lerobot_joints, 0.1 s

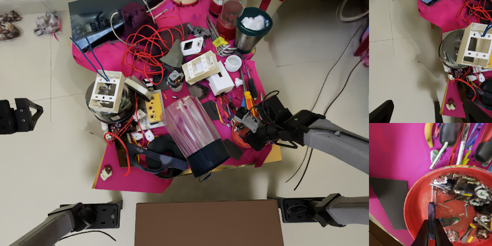R joints 32 98 58 -39 -12 -8, 254 -180 30, 3 29 -96, 66 -73 -20, 9. L joints 13 76 99 -83 6 11, 276 443 314, 50 3 -87, 2 -100 -2, 92. Camera 113 63 730, 29 -2 -96, -3 -100 1
{"right_j1.pos": 32.3, "right_j2.pos": 97.7, "right_j3.pos": 57.8, "right_j4.pos": -38.5, "right_j5.pos": -12.4, "right_j6.pos": -7.5, "right_grip.pos": 10, "left_j1.pos": 13.3, "left_j2.pos": 76.0, "left_j3.pos": 99.3, "left_j4.pos": -83.0, "left_j5.pos": 5.7, "left_j6.pos": 11.0, "left_grip.pos": 100}

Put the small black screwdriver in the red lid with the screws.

{"right_j1.pos": 32.4, "right_j2.pos": 97.2, "right_j3.pos": 57.9, "right_j4.pos": -38.8, "right_j5.pos": -12.2, "right_j6.pos": -7.5, "right_grip.pos": 24, "left_j1.pos": 13.3, "left_j2.pos": 76.0, "left_j3.pos": 99.3, "left_j4.pos": -83.0, "left_j5.pos": 5.7, "left_j6.pos": 11.0, "left_grip.pos": 100}
